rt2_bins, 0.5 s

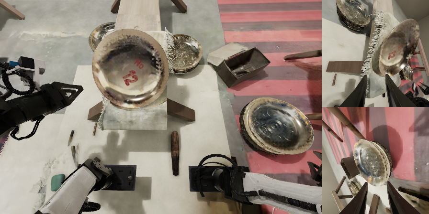R 69 -518 199, 56 -21 -80, -79 15 -59, 40. L 254 270 331, 69 -41 -60, 2 -81 58, 37. Camera 57 -2 708, 36 2 -93, 1 -100 -1

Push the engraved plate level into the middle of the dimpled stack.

0 129 125 130 124 126 127 146 129 128 128 128 127 127 151
